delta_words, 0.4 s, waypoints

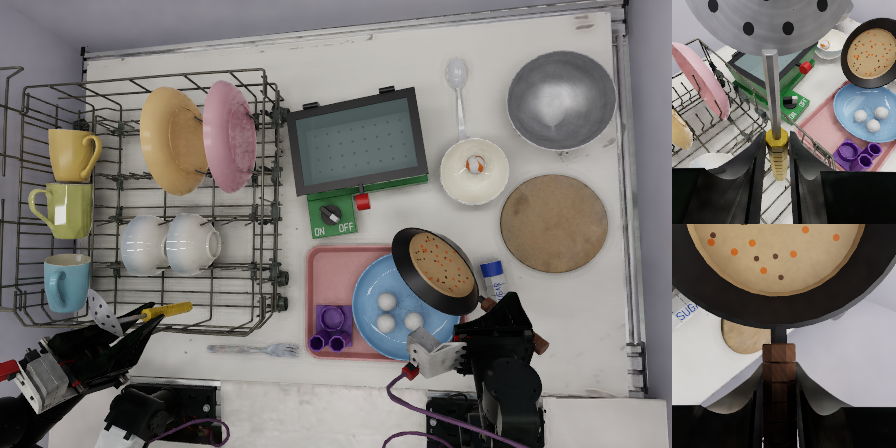R 117 690 -65, -7 68 73, 3 -73 68, 19. L -363 545 -75, 70 13 71, 71 1 -70, 16. Camera 876, -19 98 8, 98 19 0

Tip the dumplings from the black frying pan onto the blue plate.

R right 12 up 6 away 8 tipnear 4 cw 8 tipleft 9 close 19 L right 0 close 16
